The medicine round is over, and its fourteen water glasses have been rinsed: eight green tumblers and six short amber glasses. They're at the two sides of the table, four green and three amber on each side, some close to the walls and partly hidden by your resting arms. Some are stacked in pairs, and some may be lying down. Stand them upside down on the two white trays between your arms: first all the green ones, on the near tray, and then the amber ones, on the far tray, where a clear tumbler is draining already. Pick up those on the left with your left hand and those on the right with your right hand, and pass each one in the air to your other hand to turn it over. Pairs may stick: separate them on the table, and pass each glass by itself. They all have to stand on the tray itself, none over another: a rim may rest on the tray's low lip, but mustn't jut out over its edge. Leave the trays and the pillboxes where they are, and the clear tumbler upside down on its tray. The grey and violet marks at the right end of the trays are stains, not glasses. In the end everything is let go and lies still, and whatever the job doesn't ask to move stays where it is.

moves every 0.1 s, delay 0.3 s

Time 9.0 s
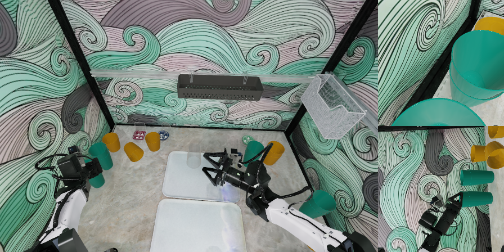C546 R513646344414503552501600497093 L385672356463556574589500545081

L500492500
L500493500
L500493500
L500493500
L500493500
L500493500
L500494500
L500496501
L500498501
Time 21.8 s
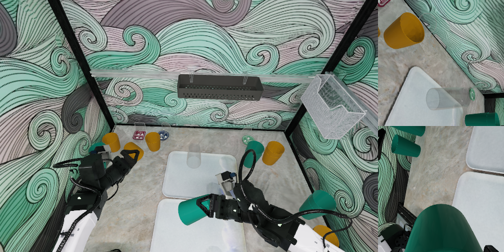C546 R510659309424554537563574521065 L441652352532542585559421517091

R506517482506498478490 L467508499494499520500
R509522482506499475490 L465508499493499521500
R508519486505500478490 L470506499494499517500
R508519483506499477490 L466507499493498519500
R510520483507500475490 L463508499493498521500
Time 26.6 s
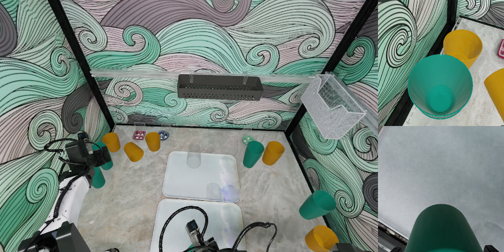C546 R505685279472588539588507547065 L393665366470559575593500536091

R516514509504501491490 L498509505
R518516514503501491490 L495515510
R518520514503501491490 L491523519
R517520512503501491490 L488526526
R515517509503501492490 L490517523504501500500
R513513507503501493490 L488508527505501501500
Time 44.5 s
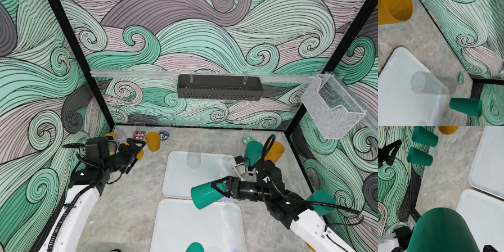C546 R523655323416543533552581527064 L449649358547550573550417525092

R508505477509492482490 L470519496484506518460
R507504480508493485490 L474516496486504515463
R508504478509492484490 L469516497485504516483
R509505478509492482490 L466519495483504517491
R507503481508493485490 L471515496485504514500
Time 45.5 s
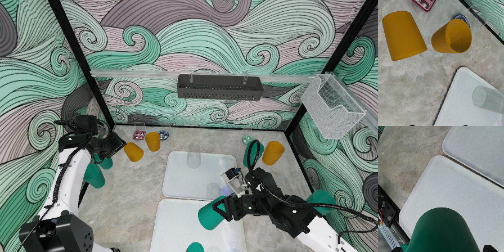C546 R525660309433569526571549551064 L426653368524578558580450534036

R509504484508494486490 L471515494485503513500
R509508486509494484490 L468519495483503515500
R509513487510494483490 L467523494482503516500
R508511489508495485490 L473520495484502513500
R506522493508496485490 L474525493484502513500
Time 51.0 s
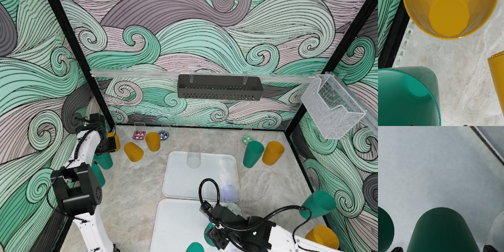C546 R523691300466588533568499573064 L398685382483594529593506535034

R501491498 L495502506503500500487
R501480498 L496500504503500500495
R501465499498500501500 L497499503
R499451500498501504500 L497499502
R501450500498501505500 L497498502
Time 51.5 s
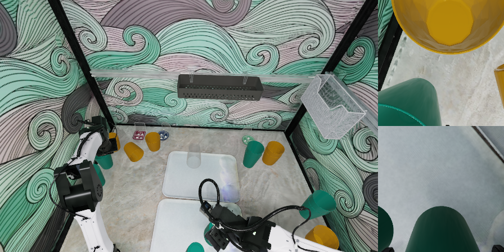C546 R523691299467589532568499573078 L396690385483594530593506535008

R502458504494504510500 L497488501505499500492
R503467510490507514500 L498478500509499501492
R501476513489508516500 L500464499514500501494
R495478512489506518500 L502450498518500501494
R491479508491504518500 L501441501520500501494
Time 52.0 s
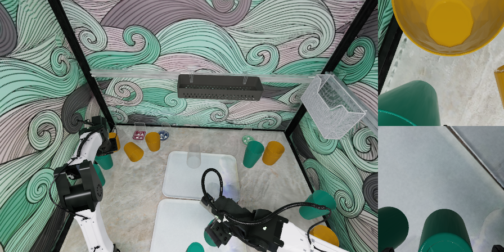C546 R522675302461586532571506570078 L396690385483594531593506535006

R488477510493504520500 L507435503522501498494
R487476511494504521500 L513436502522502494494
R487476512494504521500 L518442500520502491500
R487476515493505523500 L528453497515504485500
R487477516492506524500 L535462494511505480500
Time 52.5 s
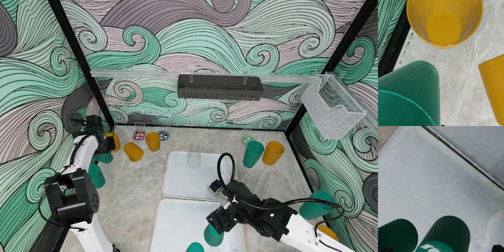C546 R523672307452583528576523561078 L399678382485589543594500534001

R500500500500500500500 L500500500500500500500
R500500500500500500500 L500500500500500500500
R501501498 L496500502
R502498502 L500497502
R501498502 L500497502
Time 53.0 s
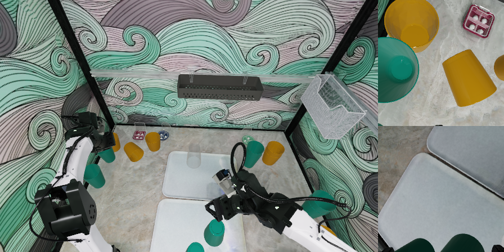C546 R521668312441575529576539552078 L405668381497585553594485530000

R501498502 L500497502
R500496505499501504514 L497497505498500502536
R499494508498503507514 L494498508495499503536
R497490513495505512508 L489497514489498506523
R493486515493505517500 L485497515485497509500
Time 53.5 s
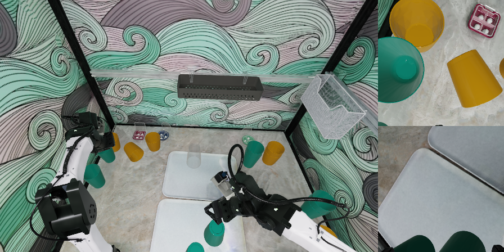C546 R521669312441576529576539553084 L405669381496585552594486530012

R491483516493506520500 L485509516485498508500
R489483515492505521500 L488525511485499507500
R489484512493504519500 L490532505487499505500
R488481515493504521500 L491535505491499503500
R488480517492505523500 L492532510496500503500
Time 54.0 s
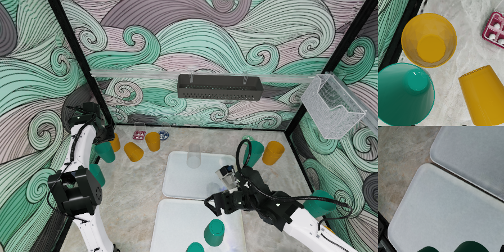C546 R521666317435569531574551543092 L400669389488590542594497534035

R488479520492506525500 L493526513
R488477520492507526500 L493527514
R487474521492507527500 L493527513502500502492
R487471521492507527500 L493525513502500501492
R488470523493507528500 L494515512503500501481
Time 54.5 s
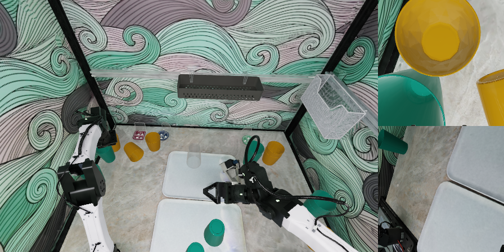C546 R519663323423556533564571530092 L397683391485594531594504534035

R489470523493507528500 L495507510503500501485
R490470523493507527500 L498502507502500501488
R491468523494508527500 L498501505502500501495
R492467523494508527500 L499500504501500501495
R493467523495508527500 L498499504
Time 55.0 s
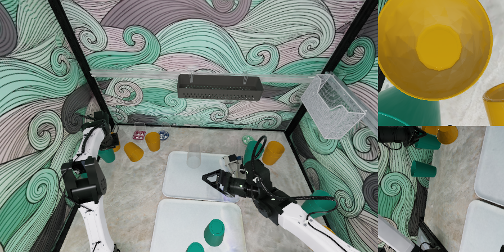C546 R516658331415536538544589513092 L396691394485594532594504534012

R495469523495508526500 L500490499502500499492
R496470522496509524500 L501480494502500496493
R499473518498507519500 L504467488502501494493
R500476514500506515500 L507454482503502491493
R501480510501504512500 L506443481504502491493
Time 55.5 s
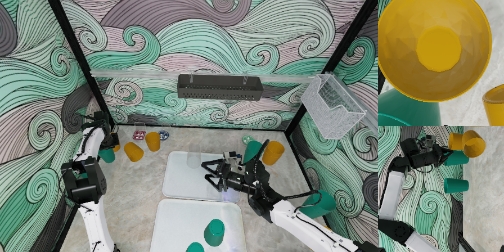C546 R513652339412516545517598499092 L396691394484593532594504534007

R501486507502503508500 L506432481507502491493
R502491505502502505500 L507427481508502491493
R502493503503501503500 L510429478507502491493
R501495502503500502500 L509444481506502492493
R501496502 L512448479505502491493
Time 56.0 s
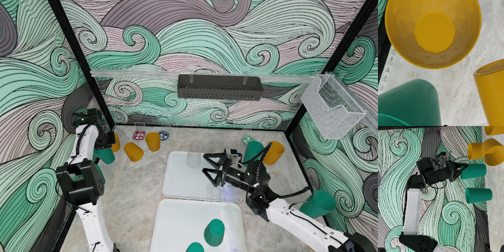C546 R513647344414504551502600495092 L398682389495595530594495532007

R501496502 L514449476505502489493
R501497502 L516442475506502488493
R501497502 L513450479506502491493
R501497502 L521454479508502488493
R501497502 L529460477508502484493
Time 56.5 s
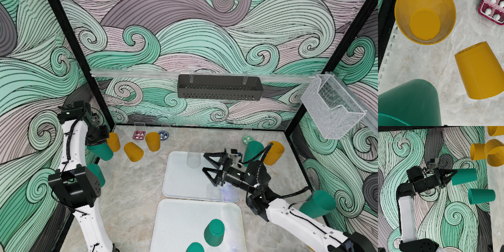C546 R513646344414503551501600495092 L400666383505594533594484531007

R501497502 L531460478509501483493
R501497501 L537459482513500481493
R500497499 L543463485516498478493
R500498499 L549469489517498475493
L551468497520498475493
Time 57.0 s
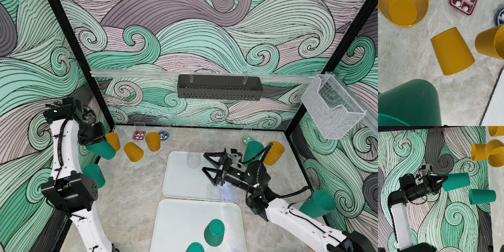C546 R512646344414502551500600496092 L407654375521590538590467528007

L537468506519499482493
L538468507519500481493
L542467506519501479493
L538472502516501482493
L542467501516502481493
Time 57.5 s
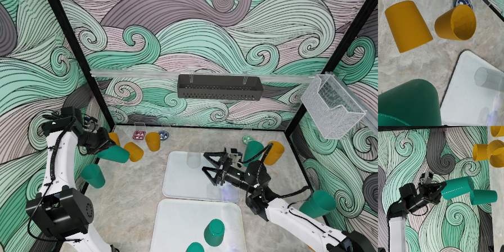C546 R512645344414501551500600497092 L420651369540579546578444528007

L544464502517503479493
L539467500515504481493
L542467498514506480493
L545465498514507479493
L540468497513506481493
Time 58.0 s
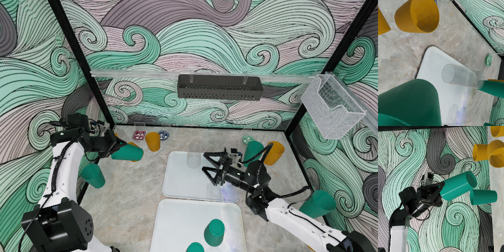C546 R512645344414501551500600497092 L434650367555565552564427523007

L543466495512508480493
L544464495512509478493
L538466495511509481493
L542466493511511480493
L543464493511513479493
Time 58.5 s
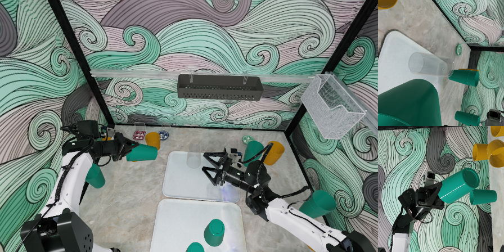C546 R512645344414501551500600498092 L447648365570549552547414517007

L537466492510511482493
L539464490510513481493
L541462488510514481493
L536464488510513483493
L535464486510512486493
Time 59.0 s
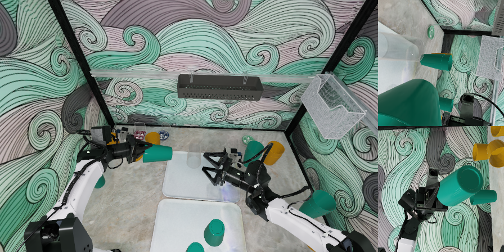C546 R512645344414501551500600498092 L462646363583532545529405514007

L529465486510510488493
L528467485510509490493
L526469484510508491493
L521470486510507493493
L513472488509505495493
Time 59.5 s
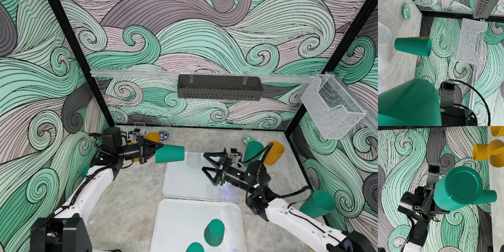C546 R512645344414501551500600498092 L475643360592516535513401511007

L510473489509504496493
L510476488509503497493
L511478487508503497493
L512479487508503498493
L510479489508502498494
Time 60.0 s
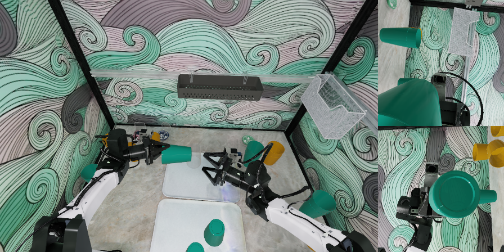C546 R512645344414501551500600498092 L480641358594511532508401510007

L509479490508502498493
L506480492508501498494
L504480493508501498493
L502480494508501498494
L502480493508501498494
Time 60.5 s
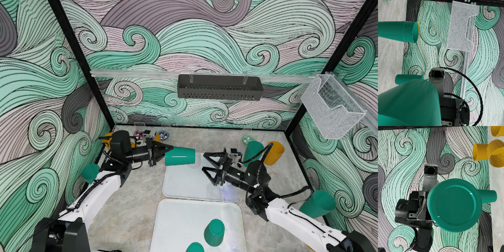C546 R512645344414501551500600498092 L484641356595510530507401509007

L502480493508501499494
L502481493507501499494
L502481493507501499494
L502481493507501499494
L502481493507501499494
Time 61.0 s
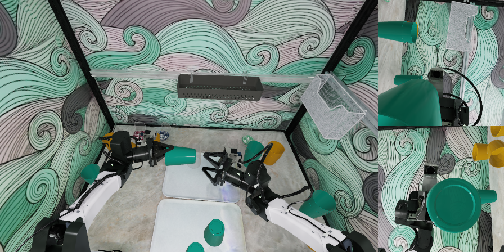C546 R512645344414501551500600498092 L484641356595509531507401509007

L502481493507501499494
L502481493507501499494
L502483493507501499494
L501488496505501499494
L501493499503501499494
L500497500
L500498500
hold
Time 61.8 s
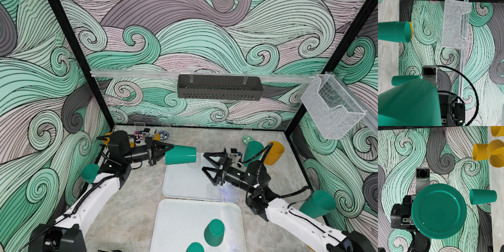C546 R512645344414501551500600498092 L484636354595507531506400504007

hold
L505502495
L510506489
L519506484
L526503483
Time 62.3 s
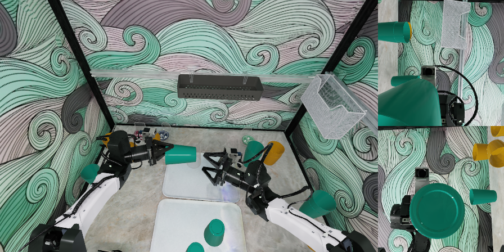C546 R512645344414501551500600498092 L484636354595506531505400503007

L527498487
L525498490502497500494
L519500494501496500494
L515501497501496500494
R500499500500500500460 L507501501500496500494
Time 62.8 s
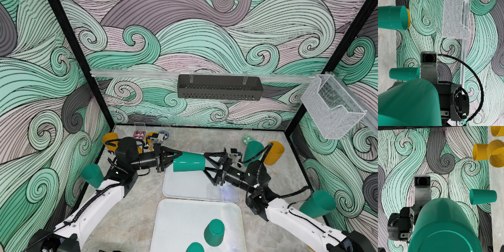C546 R512645344414501551500600498092 L495637346596506526506400502007

R500500500500500500460 L502500503500496500494
R500500500500500500460 L499500504500497500494
R500499500500500500460 L498500504500497500494
R500499500500500500460 L498500504500497500494
R500499500500500500460 L498501504500497500494
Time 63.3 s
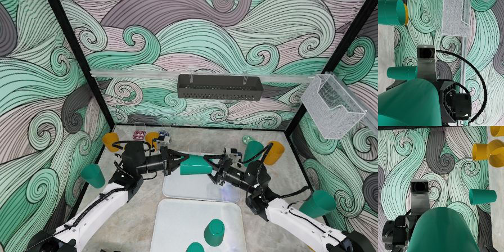C546 R512646344414502551500600497064 L499637344596506527506400502007

L498500503500497500530
L497500503501497500530
L497501503500497500521
L497502503
R511500498500501498490 L486504502
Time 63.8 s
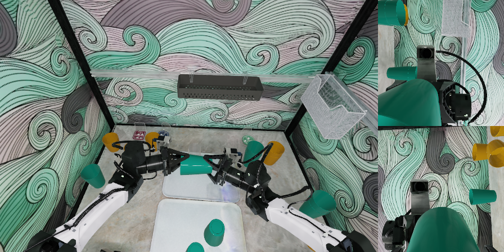C546 R512646344414502551500600498064 L499637344596506528505400502035

R522500496500501497490 L476505500
R525501493500501492490 L463505498499497503500
R519503489499500487490 L456506497499496505500
R511507488498499484490 L459509495499497507500
R509510487497499480490 L459514495498494512500
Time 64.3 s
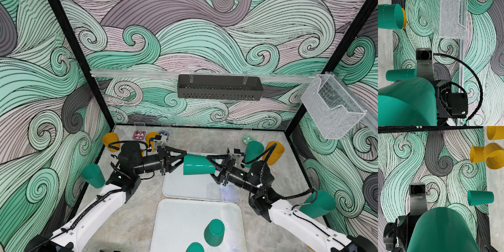C546 R517645344415503553502600497064 L495636344595505530505400500035

R511509488497500476490 L459517496497492517500
R508506491498500481490 L471513497497493514500
R510508490498501479490 L470511497499492516500
R512513489497502476490 L466516498498490518500
R515513487497503472490 L455517501498486522500
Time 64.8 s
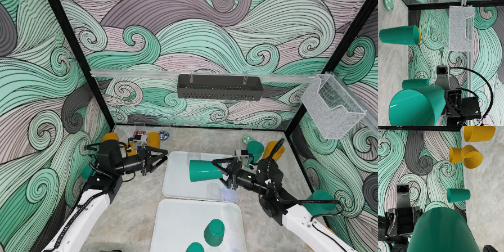C546 R522646339417521552521598495064 L478636345591513540515401498035

R516509484498502470490 L451515501498485524500
R516510482497502469490 L451517498497487526500
R517513481497502469490 L450518496495488526500
R515514486497502476490 L464519495494492520500
R516515487496502476490 L464521496492494520500
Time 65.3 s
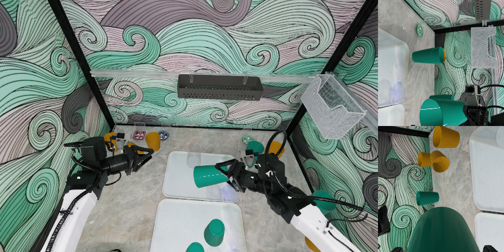C546 R527648335428544554547588491064 L463636346579529554536407498035

R517513487497502475490 L461524497490494521500
R512507490498501480490 L466519498491495517500
R513508489498502478490 L463518496491495519500
R515512489497503475490 L461518494490496520500
R512510491497502479490 L465516495491497517500
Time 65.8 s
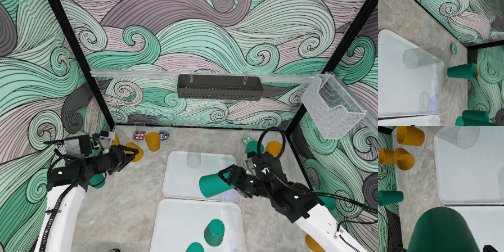C546 R531650329446566552571569487064 L446638348560549564560420505035

R515509491497502477490 L462517495489497518500
R519509490497503475490 L460518493487498520500
R514507491498502479490 L467516494489499516500
R516509489498503477490 L464516493487499518500
R520512488498504474490 L461518491485500519500
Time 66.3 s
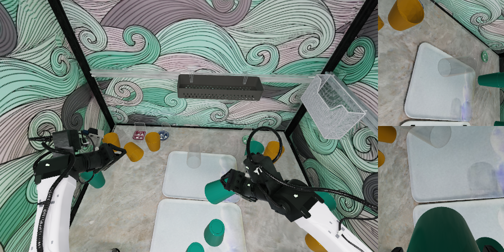C546 R535652325464579550585550484064 L434640349544563564576436512035

R516509491498503479490 L467515493487500515500
R518519491498504477490 L464516491485501517500
R521527491498505474490 L463518489482502518500
R517539491499505475490 L461517490482501519500
R517549493498505478490 L463521490482501517500
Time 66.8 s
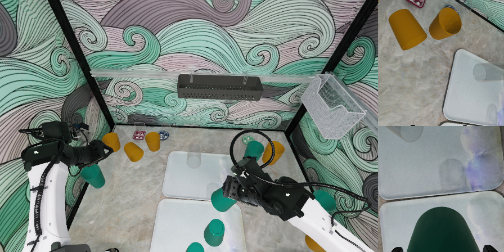C546 R538655321481586548594530483064 L422641350529574560587453517035

R517552496499505481490 L468523487482501515500
R511535501501504487490 L475520488485501511500
R504533503503503491490 L474527490485501512500
R501535504503503493490 L473535491485500514500
R502539503502503493490 L472540493485500514500
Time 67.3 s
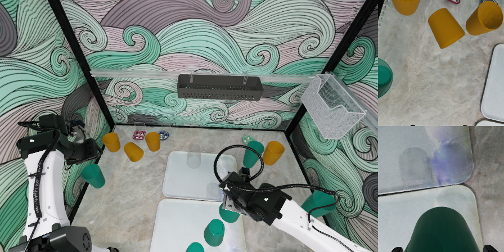C546 R543671317503590543598506480064 L410644351512585551595475520035

R502532503502502495490 L476545495486500512500
R501521504503502496490 L481541498489500510500
R501514504503502497490 L485537499492500508500
R501511503503502497490 L488531499494500507500
R503512501502501496490 L491525500495500506500
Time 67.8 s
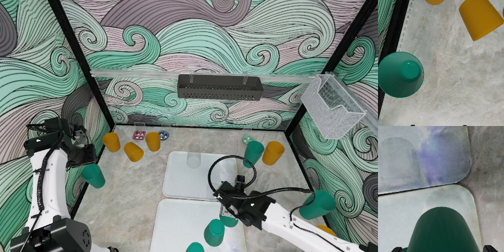C546 R543684317508590543598501479064 L401655349496591540597494522035

R504510500501501495490 L494516499496501504500
R504508500501501495490 L496513498497501503500
R504505500501501495490 L497513497496501503500
R505505499500501494490 L499516495495500502500
R506506498500501494490 L500515495495500502500
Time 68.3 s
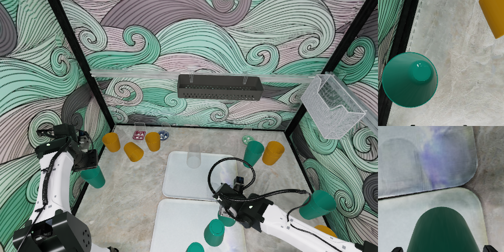C546 R542687318506589545598504479064 L398662351491592538597500523035

R506506498500501494490 L500515495496500502500
R506505498500501494490 L500514494496500501500
R507505498500501494490 L499510494496500501500
R507505498500501494490 L500506494497500501500
R507505498500501494490 L500505494497500501500
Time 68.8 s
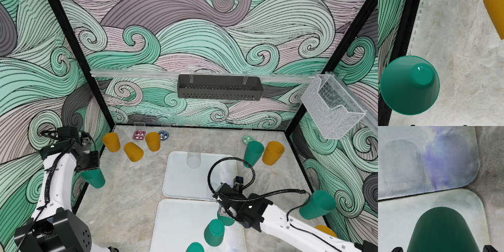C546 R542687318506589546598504479064 L398667351489592537597503523035

R507505498500501494490 L501505493496500500500
R507505498500501494490 L501505492496500500500
R506505498499501494490 L501505492496500500500
R505505497499501495490 L501505492496500500500
R504503498499501497490 L501505492496500500500
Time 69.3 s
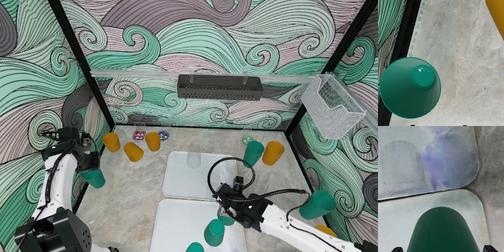C546 R542687318507589546598504479064 L397667352488592538597503523035

R503500498 L502505492496500500500
R503500498 L502505492496500500500
R503500498 L502504493496501499500
R502500499 L502504494497501499500
R502500499 L502504494497501499500
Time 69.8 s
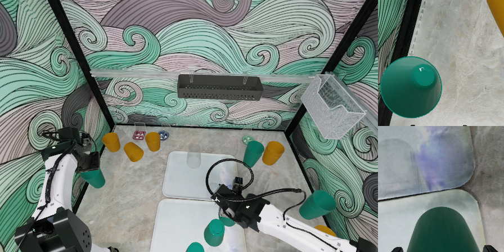C546 R543688318510589545598500478064 L397667351487592538597504523035

R502500499 L502503495497501499500
L502504494497500499500
L502504494497500499500
L502504494497500499500
L502503495497500499500
L502503495497500499500
L502503495497500499500
L502503495
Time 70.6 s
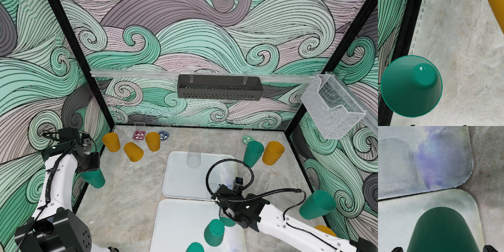C546 R543688318511589545598499478064 L397667351487592537597504523035

L502503496
L502503496
L502503496
L502503496
R501502502 L500510499
R503505503 L498518504
R504507505 L495530510
R505509506 L492538518
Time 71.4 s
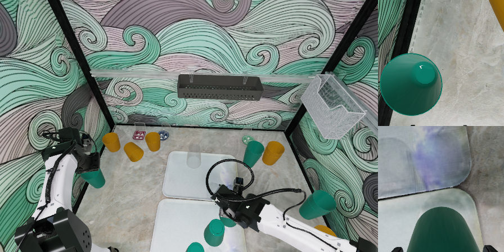C546 R544688318511589545598499478064 L397668351488592537597504523035

R503505506 L490541522
R501503505 L490539522
R499501504501499501516 L491532521
R499500503501499501516 L492528519
R500500503500499501514 L493525517501501501491
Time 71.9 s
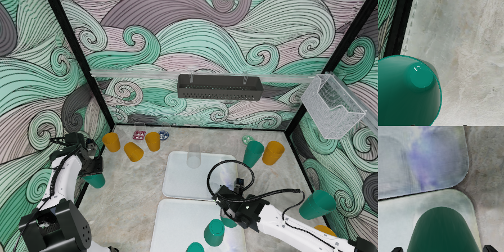C546 R545690318512589545597498478064 L397679352489594533597503523035

R501501502 L494525515501501501491
R501490501 L495519512500500501481
R500479500 L496513508500500501486
R499464500500499502500 L497508507500500500488
R497453501501499504500 L497507505500500500495
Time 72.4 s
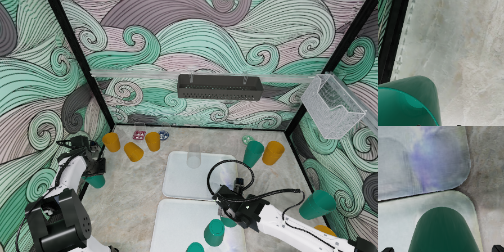C546 R544690318512589545598498478078 L395688357489593534597504523023

R498454499501499505500 L498508505
R495460501500499511500 L498507504
R491466503499498517500 L498506504
R486473507499497523500 L500496499500501497492
R480476509500495527500 L503486495500501495492
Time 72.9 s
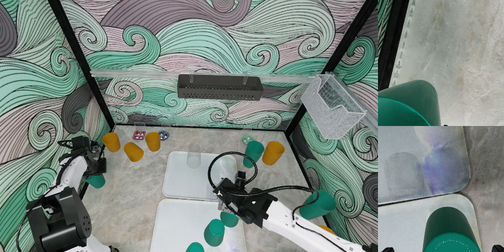C546 R543677319508588548598502478078 L395688358488593535597504522007

R475479510501494527500 L505473489500501493494
R473481511502493526500 L509460486501502491494
R474485510502493523500 L507452485503501491494
R476486509502494522500 L507449484503502490494
R477485509503494522500 L510452481502502489494
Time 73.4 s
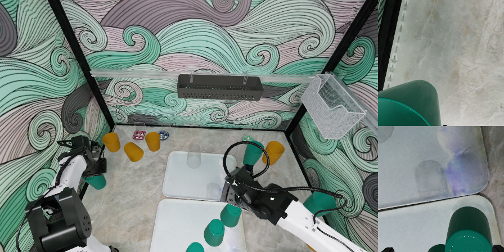C546 R540669323488587549594525477078 L396686356492594533598501521006

R478483509504494523500 L512454479501503488494
R482484507504495519500 L511466482500502490494
R481483508504495519500 L514465483501502489494
R480481509504495520500 L516463483502502488494
R480481510504496522500 L517456482503502487494
